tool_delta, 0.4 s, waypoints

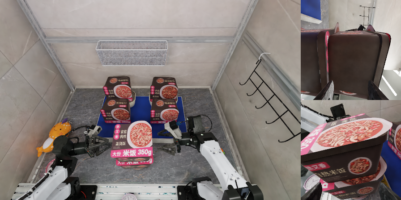R 43 652 294, -98 19 -1, 3 24 97, 82. L -206 662 285, 99 -1 16, -2 -100 7, 49. Camera 875, 0 77 64, 100 0 0

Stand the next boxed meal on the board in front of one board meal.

R498501501501500500501 L500503501499500503499
